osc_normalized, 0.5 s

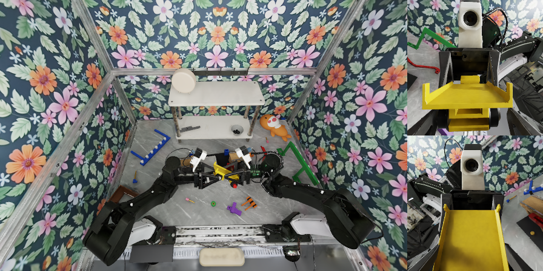R 197 -21 254, -4 100 1, 80 4 -60, 68. L 188 26 253, -1 -100 -2, -79 0 61, 78. Camera -125 84 908, 63 -1 -78, -2 -100 0

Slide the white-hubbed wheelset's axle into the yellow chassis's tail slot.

[-0.002, 0.000, 0.006, 0.004, -0.012, -0.002, -0.09, 0.041, 0.108, 0.022, -0.006, -0.020, 0.061, -0.68]
